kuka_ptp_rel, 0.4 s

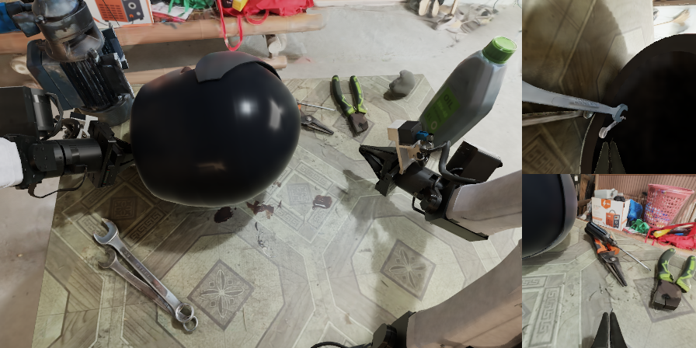R joints -38 107 35 37 -64 -37, 368 -329 68, 84 48 -25, 52 -85 9, 0. L joints 2 109 59 -5 48 -50, 421 116 61, 41 -72 -55, 36 -43 83, 0. Camera 57 -2 552, 50 -18 -85, -18 -98 10

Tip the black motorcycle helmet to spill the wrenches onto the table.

R: PTP_REL {A1 -0.53, A2 1.84, A3 -0.06, A4 3.16, A5 -0.57, A6 -0.34}
L: PTP_REL {A1 -0.15, A2 1.29, A3 0.31, A4 0.44, A5 0.50, A6 1.05}
